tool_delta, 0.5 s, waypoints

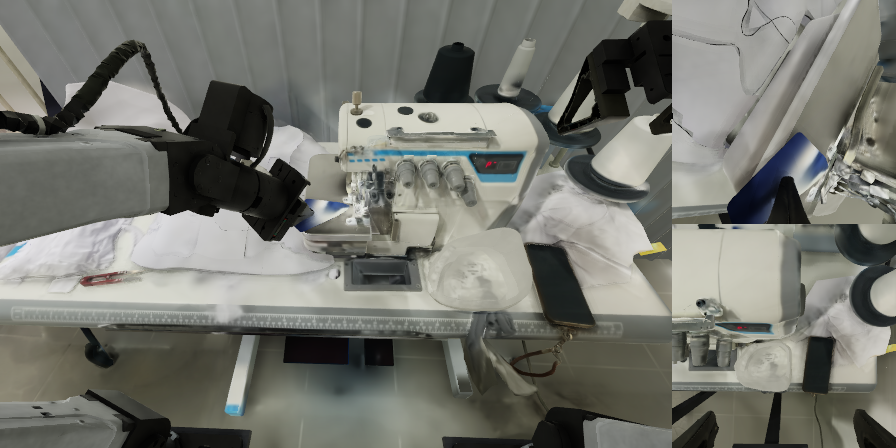R 281 161 275, 0 88 47, 100 1 -2, 93. L -52 343 334, 46 75 47, 59 -65 48, 0. Camera 468, -1 75 66, 100 2 0

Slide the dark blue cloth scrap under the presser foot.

L493497501
